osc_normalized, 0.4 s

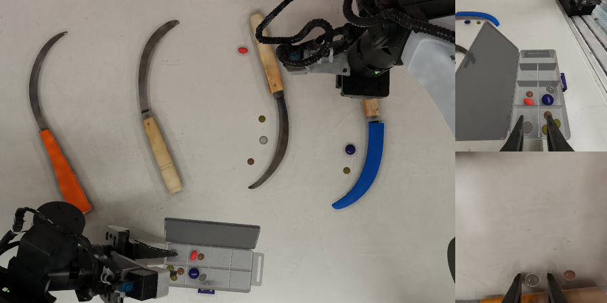R 443 -213 13, -2 -1 -100, 100 -5 -2, 25. L 155 65 33, -6 -88 -48, -100 8 -2, 24. Camera 277 0 676, 7 -3 -100, 0 -100 4

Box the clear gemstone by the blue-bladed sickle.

[0.002, 0.000, 0.000, 0.002, -0.005, 0.000, 0.86, 0.000, 0.000, -0.017, 0.000, 0.000, 0.000, 0.50]
